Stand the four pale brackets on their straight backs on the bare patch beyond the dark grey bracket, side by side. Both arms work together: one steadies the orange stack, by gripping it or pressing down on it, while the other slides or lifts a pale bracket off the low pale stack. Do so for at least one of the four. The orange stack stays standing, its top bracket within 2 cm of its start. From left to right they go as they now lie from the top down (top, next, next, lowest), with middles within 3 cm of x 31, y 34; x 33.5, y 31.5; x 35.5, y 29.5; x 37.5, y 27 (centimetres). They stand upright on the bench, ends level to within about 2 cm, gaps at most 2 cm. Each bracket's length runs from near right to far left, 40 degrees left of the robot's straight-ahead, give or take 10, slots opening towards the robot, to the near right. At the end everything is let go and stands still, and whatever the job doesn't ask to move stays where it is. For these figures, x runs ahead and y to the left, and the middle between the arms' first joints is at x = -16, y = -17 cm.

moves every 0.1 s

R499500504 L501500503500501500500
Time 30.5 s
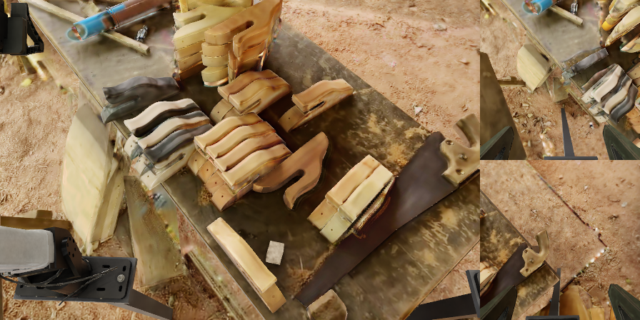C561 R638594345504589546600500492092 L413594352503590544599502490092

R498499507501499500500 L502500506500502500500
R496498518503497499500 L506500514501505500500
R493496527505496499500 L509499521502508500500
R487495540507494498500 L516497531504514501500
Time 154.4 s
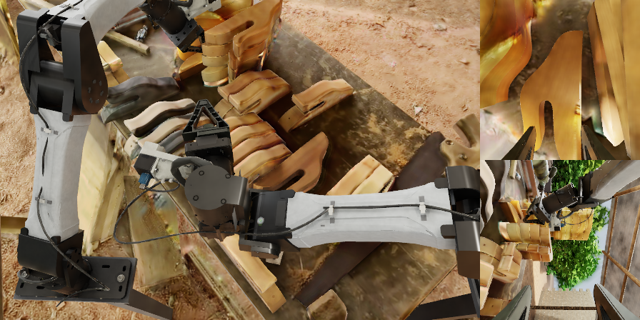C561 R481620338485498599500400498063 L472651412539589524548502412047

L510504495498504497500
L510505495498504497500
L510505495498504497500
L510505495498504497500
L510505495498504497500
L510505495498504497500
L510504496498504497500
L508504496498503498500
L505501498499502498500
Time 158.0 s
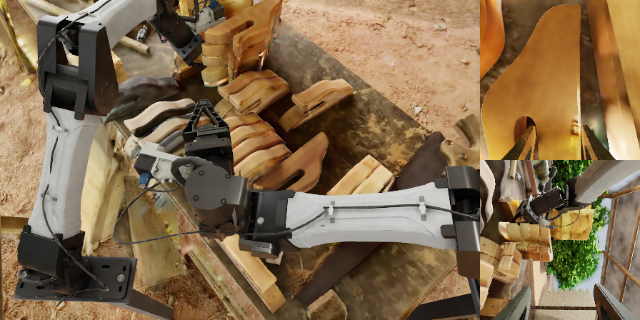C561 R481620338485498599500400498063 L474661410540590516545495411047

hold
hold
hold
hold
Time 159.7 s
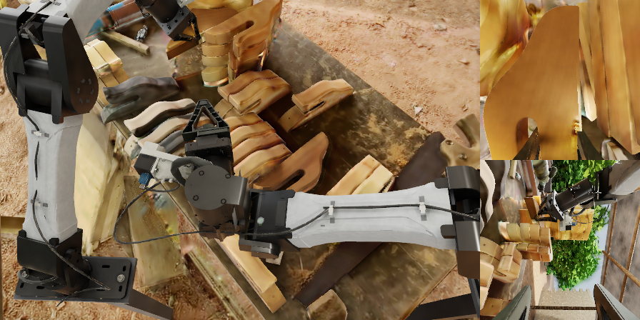C561 R481620338485498599500400498063 L470637406542588525548502412034

L481437464505471499490
L477454457500465499490
L479463455498462499490
L480463454499461499490
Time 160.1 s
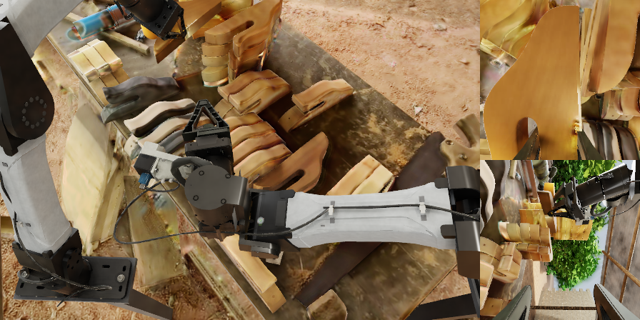C561 R481620338485498599500400498063 L465625393532589534571501430034

L480461455500459499490
L478460454501458499490
L489466450500456500490
L500472447501454500490
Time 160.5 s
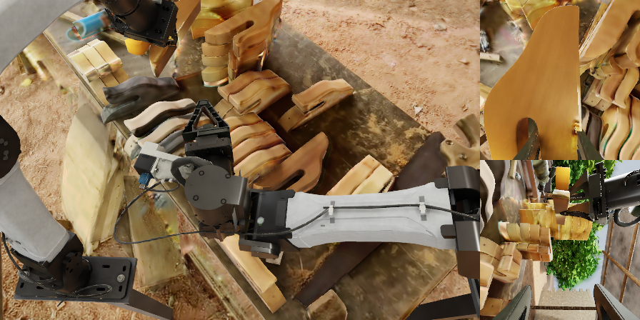C561 R481620338485498599500400498063 L465616378518591538591500458034

L514482455502460500490
L519489464504464499490
L519492473505467499490
L521493475505469500490
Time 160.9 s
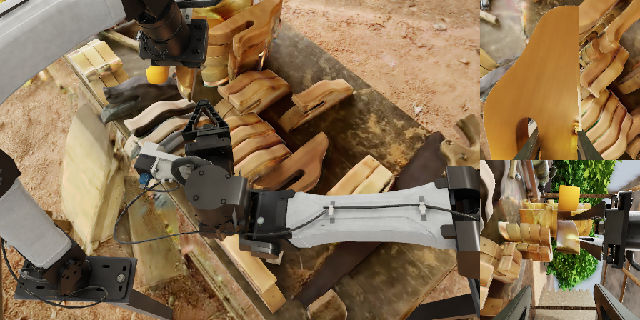C561 R481620338485498599500400498063 L477616364506593537599501483034

L519492483506473500490
L517491491508477499490
L505490499508482499490
L497488505509487499490
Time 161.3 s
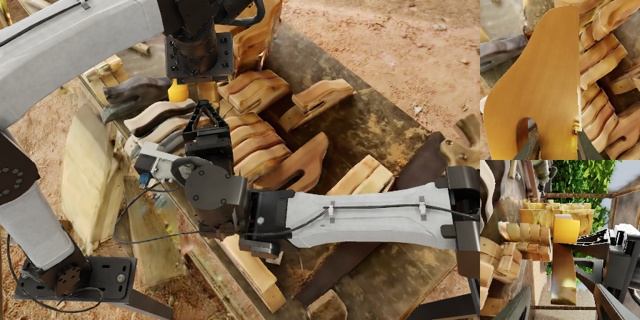C561 R481620338485498599500400498063 L484617359499593537600501499034

L493487508508490499490
L493487507508493500490
L494488506507494500490
L494488506507495501490
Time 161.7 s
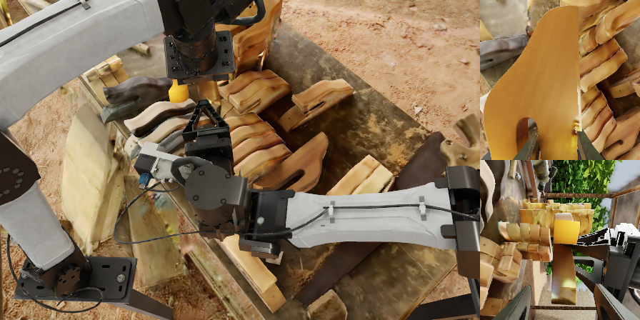C561 R481620338485498599500400498063 L484617359499593538600500503034

L494488506507496501490
L494488506507496501490
L494488506507496501490
L494488506507496501490
L494488506507496501490
L494488506507496501490
L494488506507496501490
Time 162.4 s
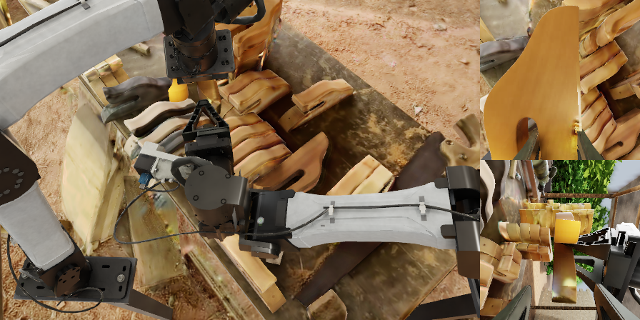C561 R481620338485498599500400498063 L483616360498592539600501504034

L495489505506497501490
L496491503505498500490
L498493501503499500490
L499494500
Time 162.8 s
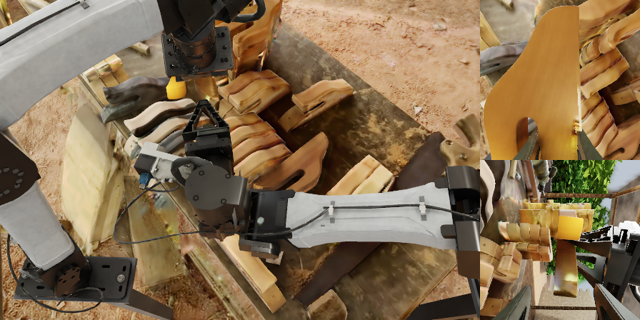C561 R481620338485498599500400498063 L482615361496591541600502506034

L499494500
L499494499
L499495499
L499495499
L499495499
L499495499
L499495499
L499495499
L499496494
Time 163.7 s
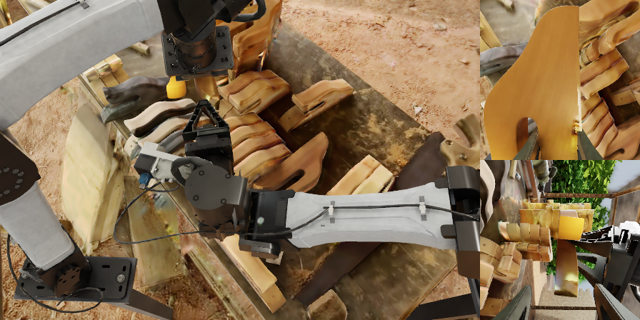C561 R481620338485498599500400498063 L482615361496591542600502506034

L499497488
R500501500500500500487 L499499479
R500501500500500500487 L496503472
R500500500500500500494 L495507474
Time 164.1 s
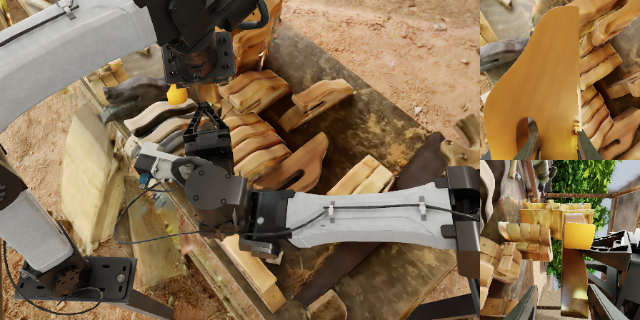C561 R481620338485498599500400498050 L484613355498590545600500505034

L494509478
L494510485
R502500504 L495510489
R504500507500502500460 L496509491497500501490
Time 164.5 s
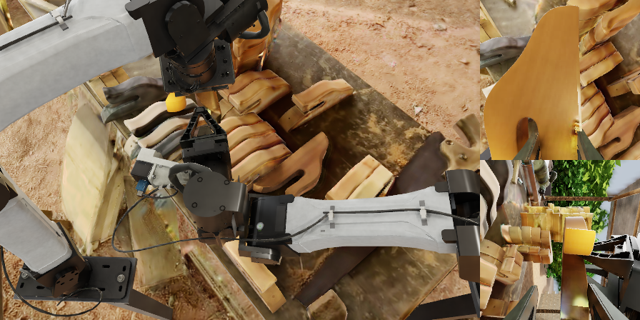C561 R480620336482498598500400498040 L483613353497589545600500507034

R504500506500502500460 L496509492497500501490
R504506507500503499471 L497506493
R504509508500503498489 L497506493497501501490
R504510507500503498500 L496507493497501501490
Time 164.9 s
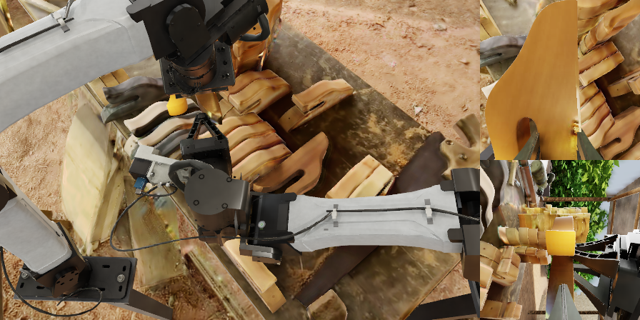C561 R480618336482498598501400498000 L483613353497589546600500507033

R504509507500503498500 L496507493497501501490
R504510507500503498500 L496507493497501501490
R504510507500503498500 L496507493497501501515
R504510507500503498500 L496507493497501501515
R504510508500503498500 L497507494497501502514
R503510506500503498500 L499507496497501502500
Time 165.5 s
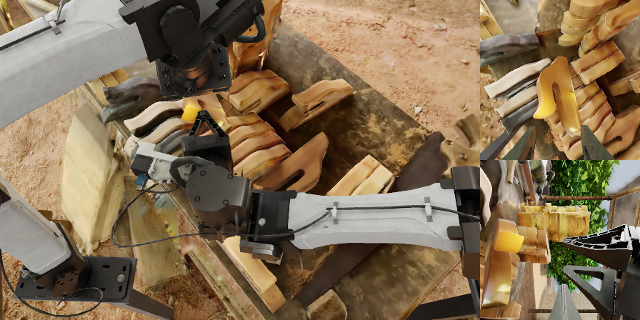C561 R480618337483498599501400498000 L482613351497589546600500508047

R502510503 L501508497497501501500
R500510501 L501508498497501501500
R499510500 L501497498497501501500
R499510500 L501486499
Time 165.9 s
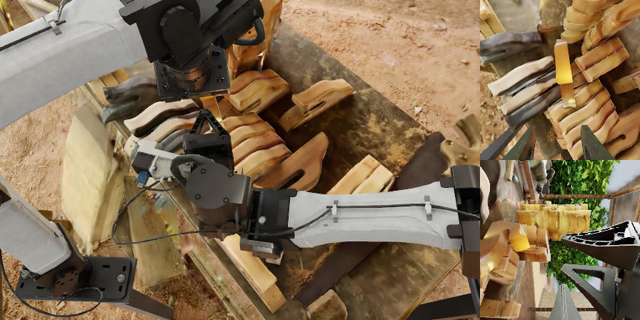C561 R481618337484498599501400498000 L480613350495590544600502507047

R499510500 L505469503500501498500
R499510500 L510461508503501496500
R499510500499501505500 L511471512504501495527
R499510500498501511500 L511483515505501495527
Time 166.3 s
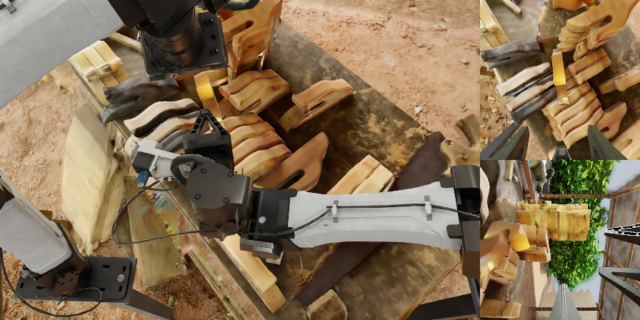C561 R481618337485498599503400498000 L481599350501588548600495507067

R499510500495500532500 L509492515504501496513
R498510500493500550500 L508493516505501496500
R498510500491500564500 L506494513504501498500
R498510500490500572500 L503497510
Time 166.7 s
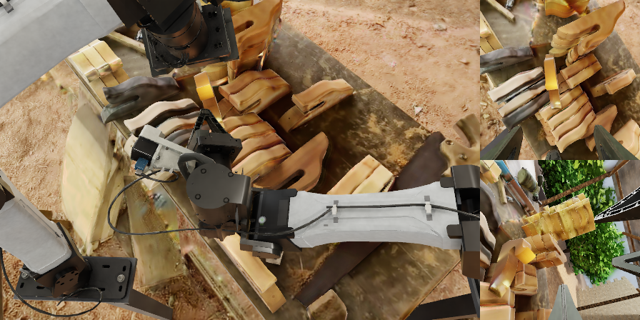C561 R481617337486498599538408504000 L483597352505586551599491506074

R498510500489500576500 L501497508
R498510500489500578500 L501497508
R498510500490500573500 L500501509500500502500
R498510500490500568500 L499506511498500503500
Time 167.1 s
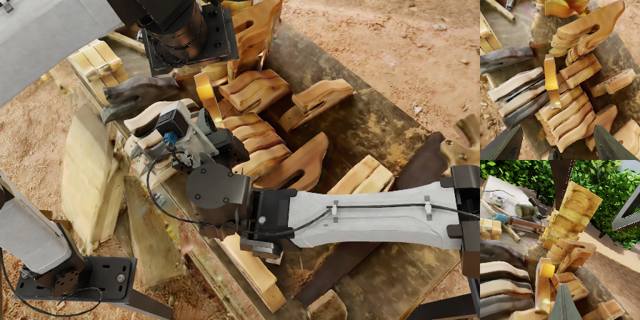C561 R480616337487500599593466512000 L483597352505586551599491506074

R498510500493500548500 L496515513495500507500
R498509500495500530500 L495525515492500511500
R498509500497500515500 L498527515492501511500
R498509500499500507500 L500524514493501509500
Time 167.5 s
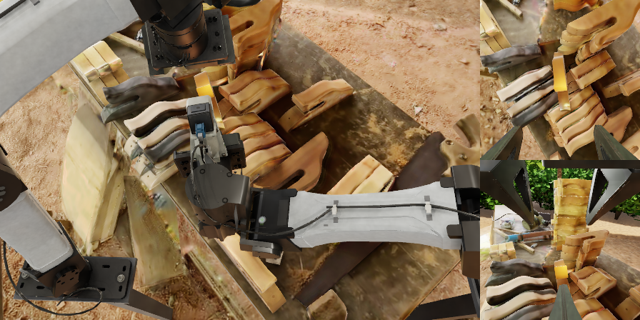C561 R480616337487501599599497513000 L481602354497589546600500507074

R498508500499500504500 L501515511495501506500
R498509500 L502509509497501503500
R498510500 L503507508
R498509500 L503507508
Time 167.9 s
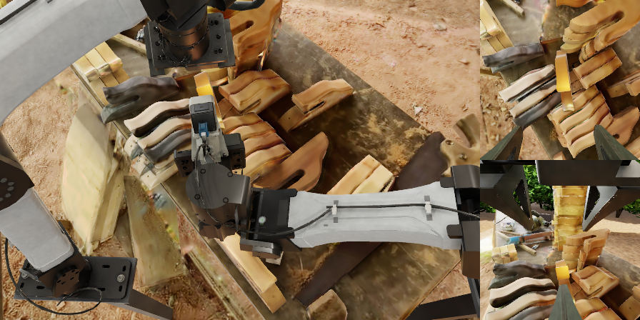C561 R480616337487501599599500513000 L481604355495589544600503506074

R498509500 L503507508
R498508500 L503507508
R498508500 L503507508
R498507500 L503507508
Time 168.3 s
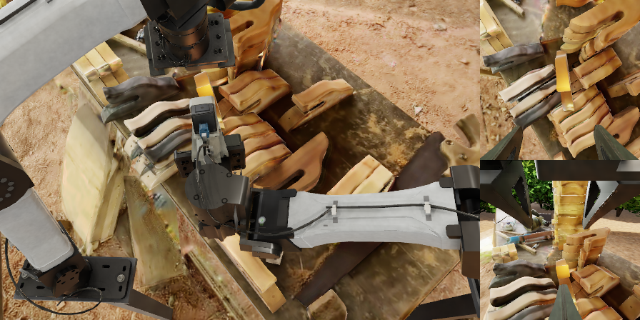C561 R480617337487501599599501513000 L481604355494589544600503506074

R498506500 L503507508
R499504500 L503506506
R499503500 L503504504
R499503500 L502501502
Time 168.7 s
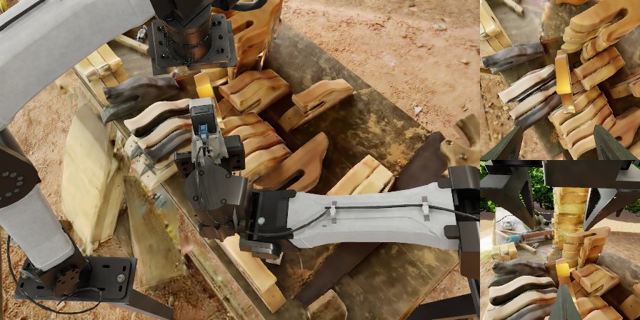C561 R480617337487501599599501513000 L481606356493590543600505506074

R499503500 L502499502
R499503500 L501500502
R499503500 L501500502
R499503500
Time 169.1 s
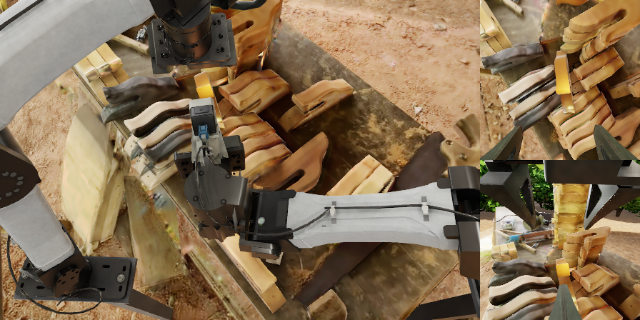C561 R480618337487501599599500513000 L481605357494590543600504506074

hold
hold
hold
R500498500
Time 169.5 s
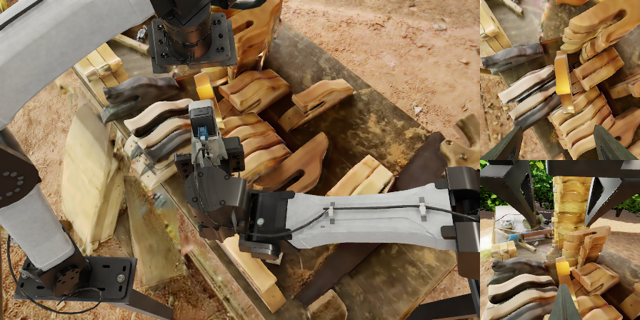C561 R480618337487501599599500513000 L481605357494590543600504506074

R500498500
R500498500
R500498500
R500498500
R500498500
R506497499500500500540 L500506505499499498500
R511495498500500500540 L499512510497498496500
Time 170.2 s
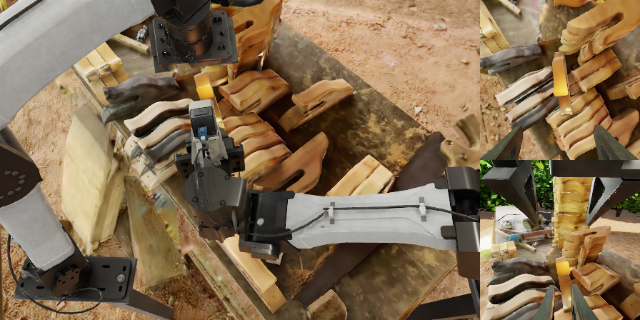C561 R480619337487502599599499513028 L482605359496590544600501507074

R526493496500500499540 L496525516493497494481
R540481494501500501524 L494538518489497494481
R549464492501500504513 L493547518486497493490
R551457492501500504500 L495549517485498492500
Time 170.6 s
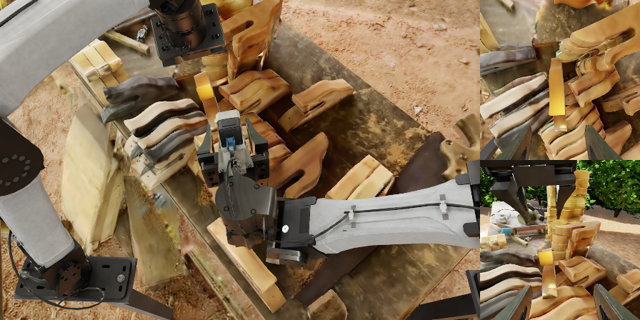C561 R492621336487502599599497513062 L479613369502592539599492513056

R552461492501500504500 L496547516485499491500
R552469492 L497546515485499491500
R553476492 L499542508486500493500
R553477492 L501539502488500495500
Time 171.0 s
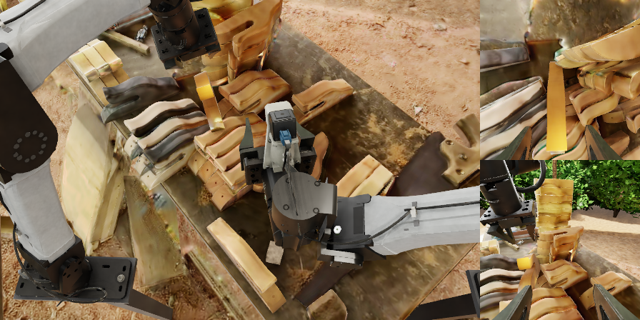C561 R508615334487502599599498513062 L477625377510595529597484519056

R552476492 L504535496490501498500
R551475493 L504534493491501501500
R540479494 L503534492491501503500
R530483496 L502534491492501503500
